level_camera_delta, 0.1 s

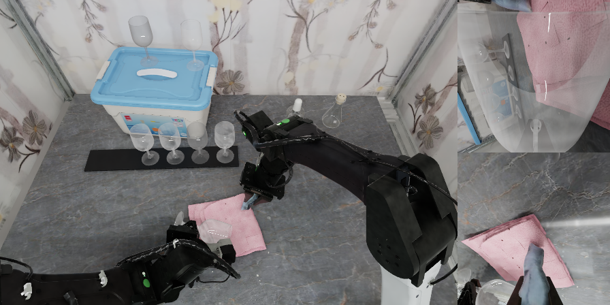R 52 644 316, -29 95 -12, 94 25 -25, 21. L -95 655 250, 13 54 83, -11 84 -53, 7. Camera 712, -1 81 58, 100 1 0

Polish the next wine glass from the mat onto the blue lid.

R506514493496500494479 L493490497502501499493
